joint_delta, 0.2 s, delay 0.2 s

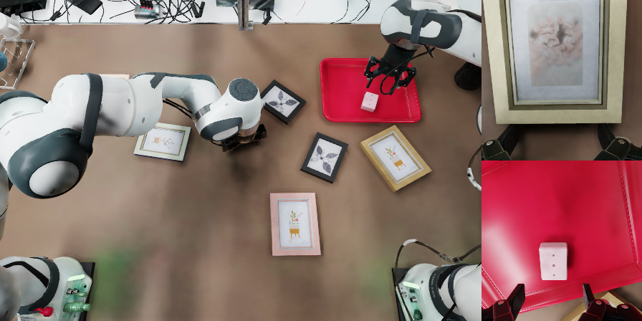R joints 12 37 -8 -92 12 114 18, 617 -450 91, -26 9 -96, -33 -94 0, 71. L joints -37 47 -17 -92 21 137 -84, 439 1 5, 1 1 -100, 36 -93 -1, 89. Camera 10 -22 973, 36 3 -93, 2 -100 -3

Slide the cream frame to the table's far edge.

R500533503518507509508501 L547519504538513491627500
